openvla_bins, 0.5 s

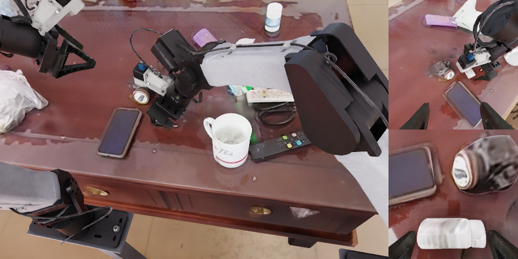R -77 -53 704, -43 29 85, 44 -75 48, 91. L -223 -149 543, 64 4 77, 58 63 -52, 63. Camera 554, -9 -58 -81

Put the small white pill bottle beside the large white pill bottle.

123 131 138 128 128 128 254 128 128 128 128 128 128 176
